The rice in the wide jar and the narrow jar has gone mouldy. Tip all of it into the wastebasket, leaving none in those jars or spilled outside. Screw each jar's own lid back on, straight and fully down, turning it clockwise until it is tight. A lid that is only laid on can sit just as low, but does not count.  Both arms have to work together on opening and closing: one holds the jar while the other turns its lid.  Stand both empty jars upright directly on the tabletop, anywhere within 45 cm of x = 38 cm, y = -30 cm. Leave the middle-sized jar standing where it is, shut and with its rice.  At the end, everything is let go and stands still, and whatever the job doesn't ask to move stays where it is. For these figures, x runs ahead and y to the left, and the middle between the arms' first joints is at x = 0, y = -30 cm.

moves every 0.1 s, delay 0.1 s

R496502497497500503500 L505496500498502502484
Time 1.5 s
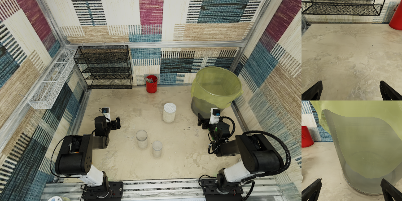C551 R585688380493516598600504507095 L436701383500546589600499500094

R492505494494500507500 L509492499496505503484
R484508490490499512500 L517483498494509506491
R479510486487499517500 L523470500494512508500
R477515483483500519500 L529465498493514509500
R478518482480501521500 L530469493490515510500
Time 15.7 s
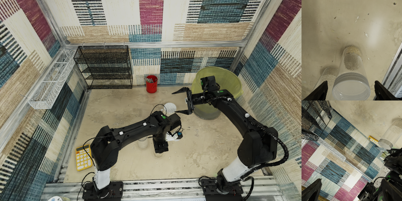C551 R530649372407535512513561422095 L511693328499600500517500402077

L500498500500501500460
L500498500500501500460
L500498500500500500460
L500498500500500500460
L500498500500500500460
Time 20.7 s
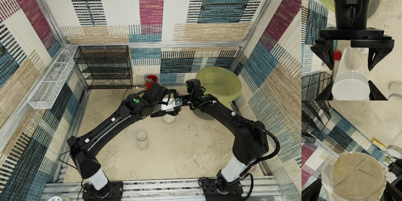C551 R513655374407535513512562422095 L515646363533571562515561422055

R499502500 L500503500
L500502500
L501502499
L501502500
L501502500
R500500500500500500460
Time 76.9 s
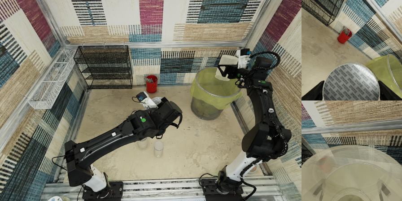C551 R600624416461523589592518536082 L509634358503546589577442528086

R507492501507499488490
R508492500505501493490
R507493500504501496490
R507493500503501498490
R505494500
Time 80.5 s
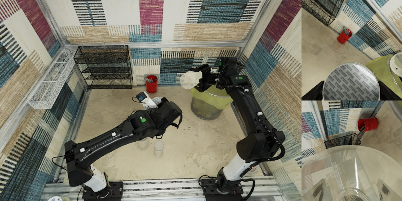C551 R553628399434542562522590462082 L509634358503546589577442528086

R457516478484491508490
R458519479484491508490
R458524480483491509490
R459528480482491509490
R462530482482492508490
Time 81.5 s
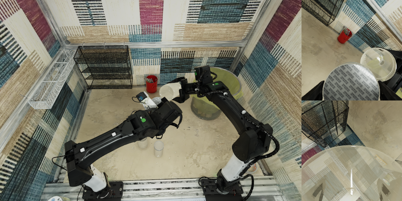C551 R524640386416543533515577438082 L509634358503546589577442528086

R475531477485492509490
R479529476486492509490
R482527476487493509490
R487522478488494508490 L502504504
R490516479491494507490 L504508508
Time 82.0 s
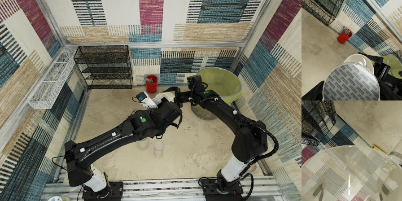C551 R515653379410539519513565425082 L509634358503546589577442528086

R493505484495495505490 L507515513
R494501487497496504490 L510517516
R496500489498497502490 L509515516
R496501489498497502490 L510514517503505505490
R497503488497497501490 L511514516505511509490
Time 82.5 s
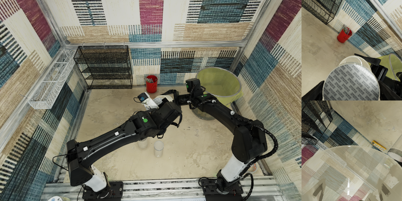C551 R514655377408535516511563423082 L511638361504546589577442527086

R497504488497497501490 L509512513505510509490
R498502489497498500490 L507501512507513509490
R499498492 L507492510509515509490
R499495495 L504492509508513507490
R500495496 L507495509508514510490
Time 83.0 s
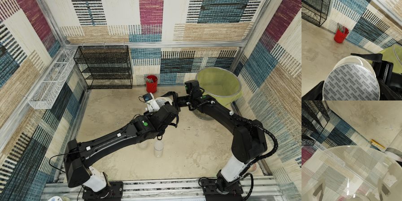C551 R513658375408536513512560421082 L513644363510543590587453513086

R500496496 L509499510508517512490
R500497497 L509503510509519515490
R499497498 L509505509509521517490
R499495499 L509504506507516513490
R501496502 L508501504504511508490
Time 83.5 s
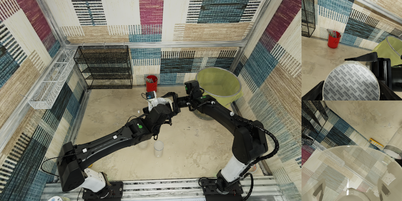C551 R513657374408536512513560421082 L514644366521536591594466492086

R501496502 L507501504502507504490
R501497502 L506501504501505502490
R500498501 L505502504500503501490
R499498501 L505503503
R499498501 L504502503
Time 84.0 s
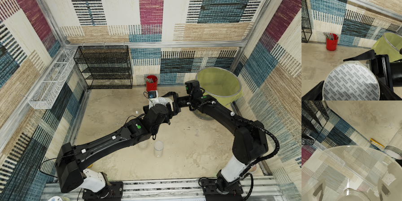C551 R513657374408536513513560421082 L515644366524535591595472486086

L504503502
L504503502
L503503502
L503503501
L503503501
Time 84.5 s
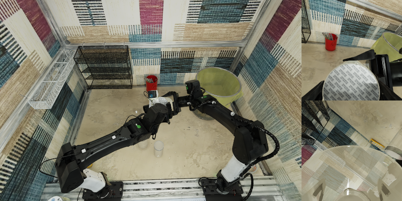C551 R514657374408536513512560421082 L515644366525535590595471485086

R498499499 L503503501
R498499499 L502502500
R498498498 L502502500
R498498498 L502502500
R498498498 L502502499
R498498498 L502502499
R498498498 L502501500
R498498498 L501501500
R498498498
R498498498 L501502500
R498498498 L501502500
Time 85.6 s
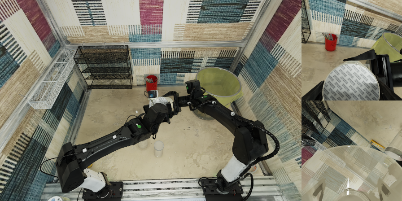C551 R514657375408536514512561421082 L515644367525534591595471485086

R498498497 L501502499
R498498497 L502502499503507505490
R498499497 L503502499505513510490
R498499497 L503502498508518515490
R497498496 L504502497508521518490
R497498496500497502490 L503501497509522519490
R497498496500497502490 L503502497510523520490
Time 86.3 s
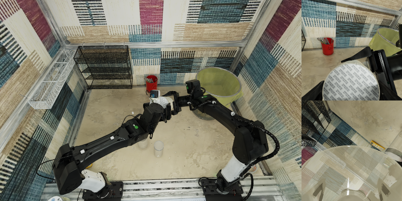C551 R514657376408537515511561422082 L516644367534532589594484470086

R497499495499497502490 L503502496510524521490
R497499495 L503503496511523521490
R497500495 L503504496511523522490
R497501495 L503504496511523522490
R497501495 L502505496511523522490
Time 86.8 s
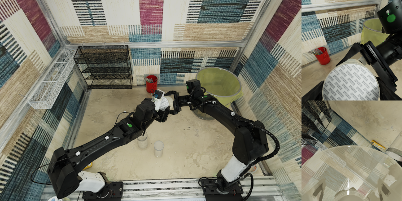C551 R514656376408536515511562422082 L517644366550531581584507446086

R497502495 L501505495511522522490
R497502495 L501505495511522522490
R497501494 L500505495511522522490
R496501494 L500505495510522522490
R497502494 L500506495510522522490
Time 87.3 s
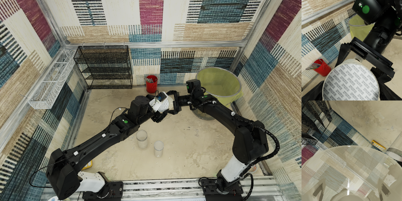C551 R514656376408536515511562422082 L517644366563533570563531429086

R497502495 L500506495511522523490
R497502495 L500506495511522522490
R497502495 L500506495511522522490
R497502495 L500506496511522522490
R497502495 L500506496511522522490
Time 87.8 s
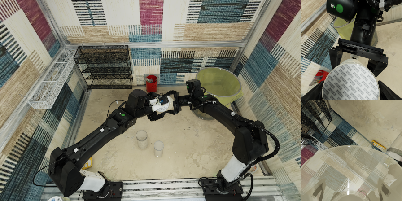C551 R514656376408536515511562422082 L517645365571540558536550421086

R497502495 L499506496511522522490
R497502495 L499506496509516516490
R497502496 L499506497507510511490
R497503495 L499506497505507508490
R498503494 L499507496505506508490
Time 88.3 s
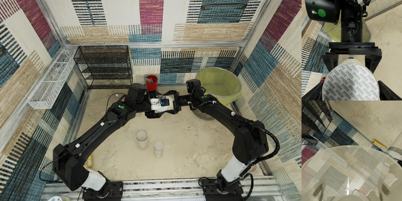C551 R514656376408535515510561421082 L517645364574548548513560421086

R498503494 L499507496505506508490
R498504494 L499507496505506508490
R498504495 L498507497505506507490
R498504495 L498507497505505507490
R498504494 L498507497505505507490
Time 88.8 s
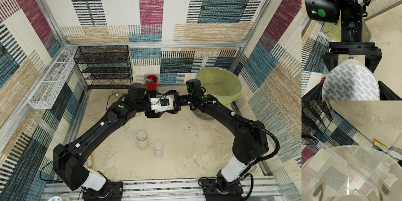C551 R514655376407535516510561421082 L517645365573548547512560421086

R499504495 L499507497505505507490
R499504495 L498507497505505507490
R499504495 L499507497505505506490
R499504495 L499507497504505506490
R499504495 L499507497504504506490
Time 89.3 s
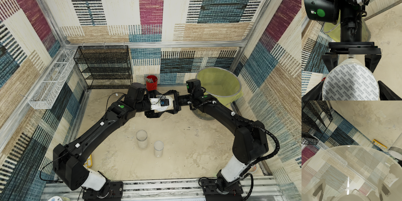C551 R514655376407534516510562422082 L517645365573549547511560421086

R499503496 L499507497504504505490
R499503496 L499507497503504505490
R499503496 L500506498503503505490
R499503496 L500506498502503504490
R499502497 L500505498502502504490
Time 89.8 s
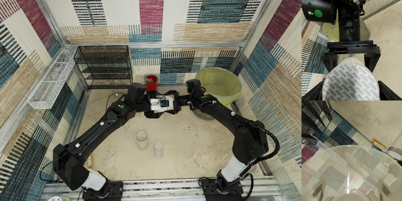C551 R514656376407535515511562422082 L517645364573550547508562422086

R498501498 L500504499502502503490
L500502501502501502490
L500501502
R499498503 L500500504
R499497504 L500500505501497499490
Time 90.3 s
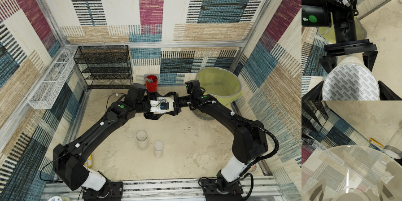C551 R514657374407536511514560421081 L517647362574551543502563422086

R499497504501503500490 L499499505500496499490
R499497504501503500490 L500499505500496499490
R500497504501503500490 L500500505503502504490
R499497504501503500490 L499500505506508509490
R500497504501503500490 L500500504506508509490
R500498503502502500490 L500503503506507507490
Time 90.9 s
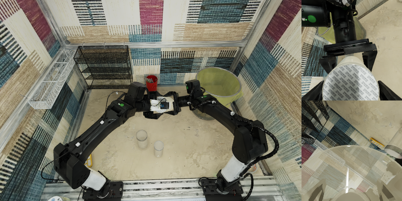C551 R514656374407535512512560421081 L516646363573554542498563423086

R500500502503501499490 L502503501505505504490
R500499503503501499490 L503501502504503502490
R500499503503501500490 L504500502504503501490
R500498503503501500490 L505499502503502501490
R500498503504501500490 L505499502503502500490
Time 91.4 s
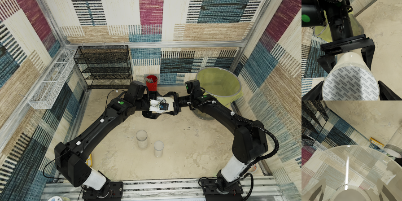C551 R514657374407536511513558420081 L515647363572556541492565424086

R500498503504501500490 L505499502503502500490
R500498503504501500490 L505499502503502500490
R500498503504501500490 L505499502503502500490
R500498503504501500490 L505499502503502500490
R500498504504501500490 L505499502503502500490
R500498504504501500490 L505499502503502500490
R500498503504501500514 L505499502503502500490
R500498503504501500514 L505499502503502500490
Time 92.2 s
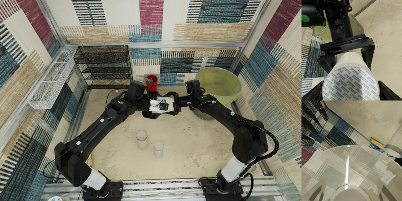C551 R514657374407536511512558420081 L515647363572556541492565424086

R500498504504501500512 L505499502503501499490
R510498522503510498500 L503487505499494493490
R509495523504511499500 L504485507497491491490
R509495524504511499500 L504484507496490490490
R523490522503511499500 L504484508496490490490
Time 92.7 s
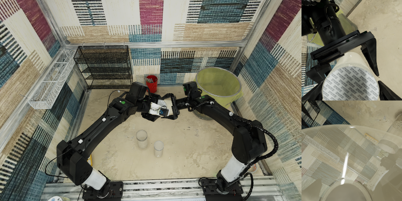C551 R511657369406535503520559421094 L515651362571560536478568430086

R536485519503511499500 L504485507495490490490
R547482515502510499500 L501488509493488491490
R554482511501510497500 L496493510491486493490
R555486509500509495500 L493497511489485495490
R541497509498509494500 L490501515486481496490
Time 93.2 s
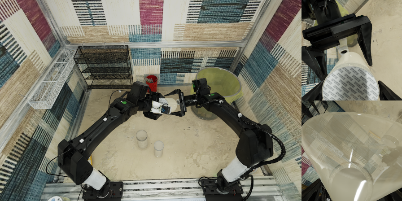C551 R521649370405529506515564424094 L517650364571558539484569429086

R527507508496508493500 L487503520483477496490
R517514508495508493500 L484504522480474497490
R513514510495509493500 L482505522479472497490
R513513513496510492500 L479508521478470498490
R513513514497510492500 L477511519478470498490
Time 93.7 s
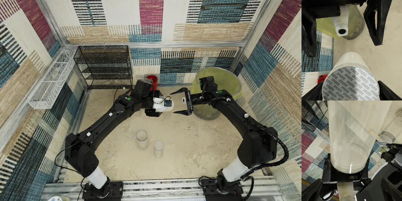C551 R527646369404528505515564425094 L516654371563564543497558418086

R511513513497509492500 L477513517478469498490
R510511513498509493500 L476514516478469498490
R507509511499507494500 L477514514478468498490
R504506508500505496500 L477514513479468498490
R502504505500503498500 L477515511479468499490
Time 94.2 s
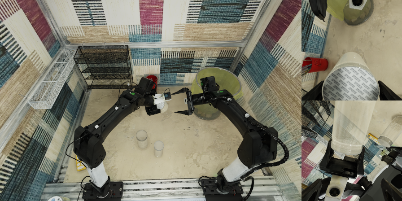C551 R530649371406533510514561422094 L513662377549575544519540410086

R501502503 L477516510480468499490
L477516509480467499490
L476517508480467499490
L476517506480466499490
L477518505481466499490
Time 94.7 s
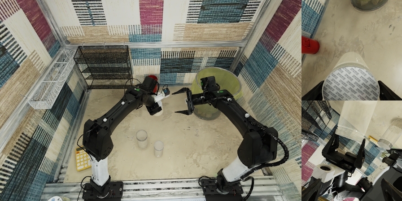C551 R530649372407535512513561422094 L509671382536584540543524413086

L477519502481466500490
L478519501481466500490
L479519499481466500490
L478519498482465501490
R500501498 L478519496482465501490
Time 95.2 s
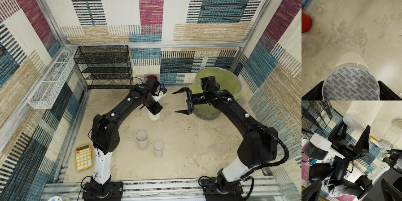C551 R530649372407535512512562422094 L507680384525591533563510423086

L479518495483467502490
L481511495486472502490
L482508495490478501490
L483505495494483501490
L484505496496486501490
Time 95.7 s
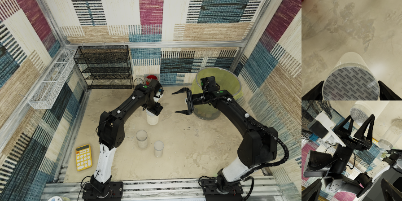C551 R530649372407535512513561422094 L505688384516596523580501440086

L484507496496487501490
L486504498497488501490
L487502499498488500490
L487502500499489500490
L486501498498489500490
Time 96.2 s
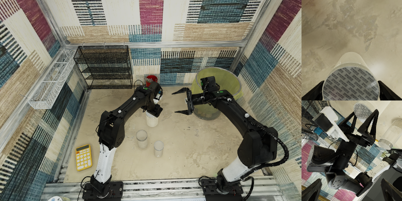C551 R530649372407534512513561422094 L505692383515596522581500442086

L486500498498489501490
L486500498497489501490
L486500498497489501490
L486500498497489501490
L486500498497489501490
L487500498497490501490
